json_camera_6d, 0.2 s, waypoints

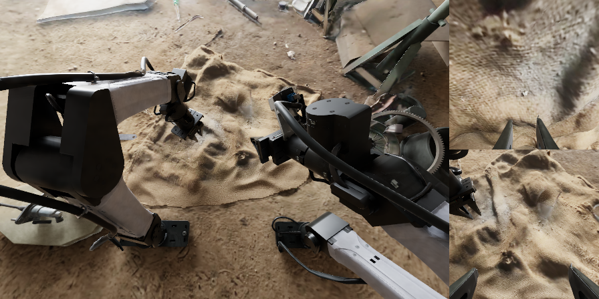R 116 -43 420, -35 -38 86, 89 -42 17, 91. L -98 -46 596, 26 43 87, 56 -80 23, 22. Camera 589, 0 -38 -93
{"right": {"position": [0.116, -0.043, 0.420], "rotation": [-0.299, -0.824, -0.482, 0.889, -0.424, 0.173], "gripper": 0.091}, "left": {"position": [-0.098, -0.046, 0.596], "rotation": [-0.790, -0.424, 0.443, 0.557, -0.798, 0.230], "gripper": 0.022}}

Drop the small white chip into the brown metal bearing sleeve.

{"right": {"position": [0.116, -0.043, 0.420], "rotation": [-0.298, -0.823, -0.483, 0.889, -0.424, 0.173], "gripper": 0.092}, "left": {"position": [-0.097, -0.045, 0.598], "rotation": [-0.788, -0.427, 0.444, 0.560, -0.797, 0.228], "gripper": 0.021}}
